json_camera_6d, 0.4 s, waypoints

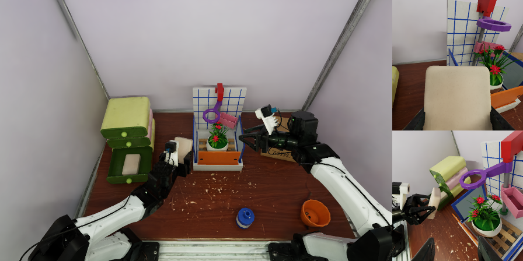R 175 15 720, -84 -13 53, 54 -37 76, 49. L -58 86 794, 31 -60 73, 95 17 -26, 64. Camera 883, -1 -63 -78
{"right": {"position": [0.175, 0.015, 0.720], "rotation": [-0.096, -0.918, -0.384, 0.535, -0.373, 0.758], "gripper": 0.049}, "left": {"position": [-0.058, 0.086, 0.794], "rotation": [-0.035, -0.779, -0.626, 0.950, 0.169, -0.263], "gripper": 0.064}}

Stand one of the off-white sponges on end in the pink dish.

{"right": {"position": [0.137, 0.002, 0.716], "rotation": [-0.103, -0.942, -0.320, 0.423, -0.332, 0.843], "gripper": 0.049}, "left": {"position": [0.000, 0.041, 0.758], "rotation": [-0.105, -0.598, -0.795, 0.938, 0.205, -0.278], "gripper": 0.063}}
